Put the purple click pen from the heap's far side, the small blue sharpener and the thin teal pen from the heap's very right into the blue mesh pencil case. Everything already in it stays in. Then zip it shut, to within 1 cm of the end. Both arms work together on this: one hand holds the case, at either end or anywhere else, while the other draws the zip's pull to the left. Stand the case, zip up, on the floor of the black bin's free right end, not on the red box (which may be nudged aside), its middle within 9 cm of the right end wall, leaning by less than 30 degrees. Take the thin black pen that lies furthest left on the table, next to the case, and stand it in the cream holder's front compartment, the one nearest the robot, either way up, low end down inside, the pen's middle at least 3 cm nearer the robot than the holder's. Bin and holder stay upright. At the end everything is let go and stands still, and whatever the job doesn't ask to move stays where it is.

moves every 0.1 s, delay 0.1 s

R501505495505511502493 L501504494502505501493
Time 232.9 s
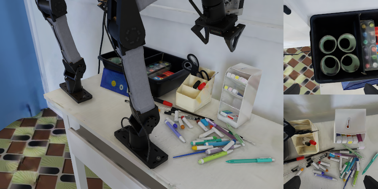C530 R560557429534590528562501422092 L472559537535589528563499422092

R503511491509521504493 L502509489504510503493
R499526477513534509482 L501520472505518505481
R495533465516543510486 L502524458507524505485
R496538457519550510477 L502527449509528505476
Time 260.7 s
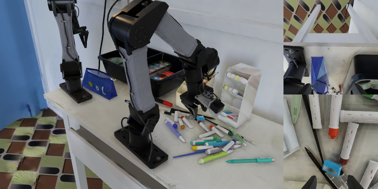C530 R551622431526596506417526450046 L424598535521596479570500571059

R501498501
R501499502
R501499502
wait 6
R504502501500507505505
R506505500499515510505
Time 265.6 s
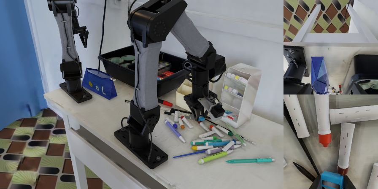C530 R552628432512599498409510461031 L424598535521596479570500571059

R500500498
R500500498500500500487
R500500499500500500487
R500500500500499500489
R501500500500499500489
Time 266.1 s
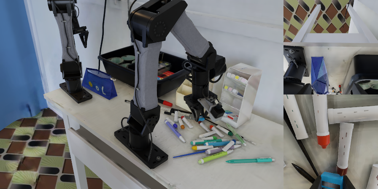C530 R552628432512599497408510461029 L424598535521596479570500571059

R500500500500499500489
R500500500
hold
hold
hold
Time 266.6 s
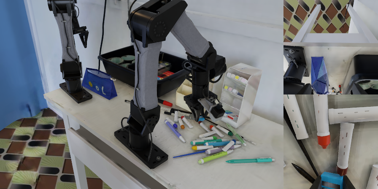C530 R552628432512599497409510460029 L424598535521596479570500571059

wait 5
R500489500503500496490
R499478500505499491490
R495465498507494487490
R495454499507489483490
R482448504505477480490
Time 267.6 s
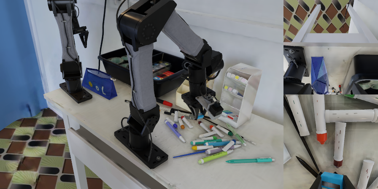C530 R550622430520598503411519459029 L424598535521596479570500571059

R470446508501466479490
R457453519495453481490
R452461526491447483490
R448474531485443487490
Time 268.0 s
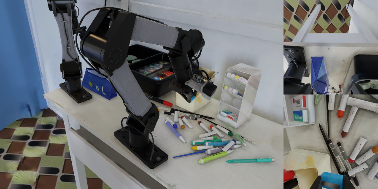C530 R540606434536591519436539433029 L424598535521596479570500571059

R449478534482443489490
R448476539483443489490
R449472544485444490490
R443475546486447492490
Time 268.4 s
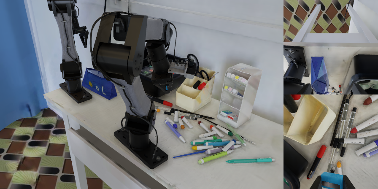C530 R520602444527593524493527404029 L424598535521596479570500571059

R439478546485450494490
R434482546486456497490
R432485546486462499490
R430489545487470502490
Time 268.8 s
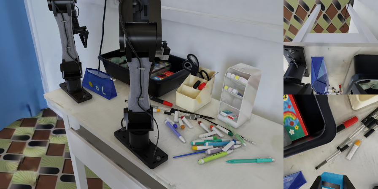C530 R500598458518597519545509411029 L424598535521596479570500571059

R428492544487474504490
R428494545490480505490
R429497547491484505490
R435502544494489504490
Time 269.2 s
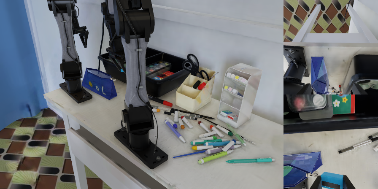C530 R479598474512599510567499426029 L424598535521596479570500571059

R440507541496492503490
R451509531498495502490
R457509527500497501490
R471504515
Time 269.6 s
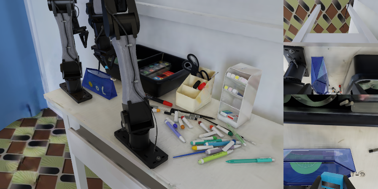C530 R463601488509599507574498433029 L424598535521596479570500571059

R481500508
R489498502
R490497503
R490497504
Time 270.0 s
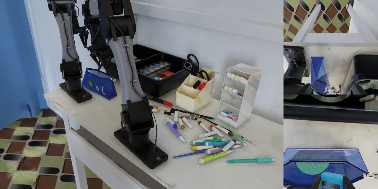C530 R460602490509599507575497434029 L424598535521596479570500571059

R490497504
R491499503
R494502500
R497503500
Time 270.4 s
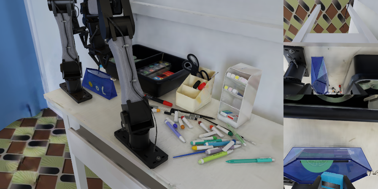C530 R458601491509599508574499433029 L424598535521596479570500571059

hold
hold
hold
hold
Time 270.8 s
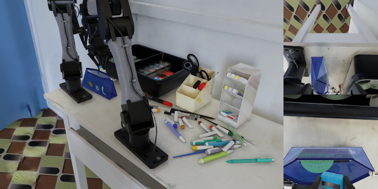C530 R457602491509599507574498433029 L424598535521596479570500571059

R499503500507499498490
R498506500513499495490
R499518499513499495490
R500519504513499497490
R503517511512501499490
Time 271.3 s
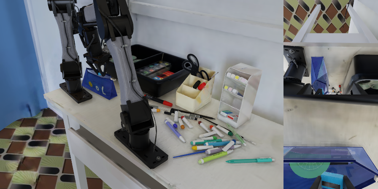C530 R456610487513599507575495435029 L424598535521596479570500571059

R505518512511501500490
R506516508508501499490
R507517503506501499490
R507508504506501499490
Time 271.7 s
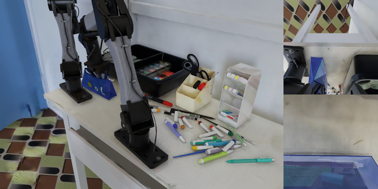C530 R456618487514599510575496434029 L424598535521596479570500571059

R506503504505501499490
R506497506505501499514
R506496505505501498512
R506496505505501498509
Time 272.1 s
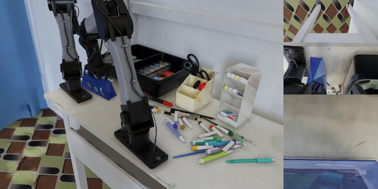C530 R456620487514599511575497434035 L424598535521596479570500571059

R506496505505501498500
R506484504507500500500
R504471502509500503500
R505451500513499506500
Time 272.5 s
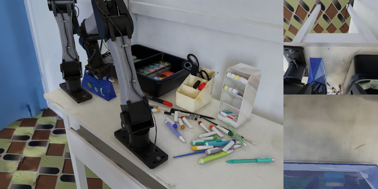C530 R457620487515598513575498434040 L424598535521596479570500571059

R505437500516498507500
R528447485511499504500
R549464470504500500500
R569483456497501496500
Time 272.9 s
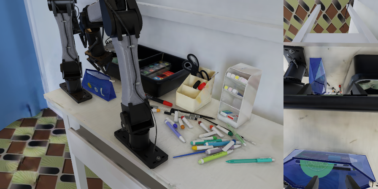C530 R461603484508596527574512434040 L424598535521596479570500571059

R575491452493501495500
R574492450492500495500
R571492449492499495500
R568493447492499496500
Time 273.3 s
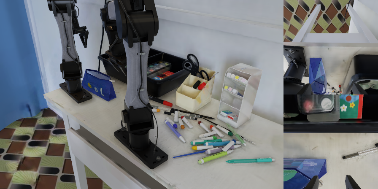C530 R485599471514596523569507428040 L424598535521596479570500571059

R565495444492499497500
R562497442492501499500
R559498441492502500500
R555500441494504501500
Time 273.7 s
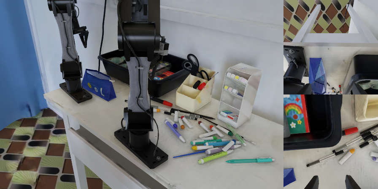C530 R509596455520596518561502421040 L424598535521596479570500571059

R551501440495505502500
R549503439497507503500
R548503440498508503500
R549504440499510502500
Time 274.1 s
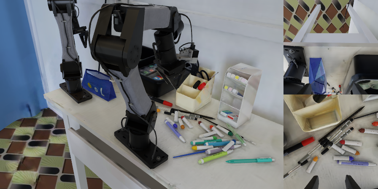C530 R530596434524596511544499410040 L424598535521596479570500571059

R550505441500511501500
R552507442501510500500
R556509444501508498500
R561514448500504498500
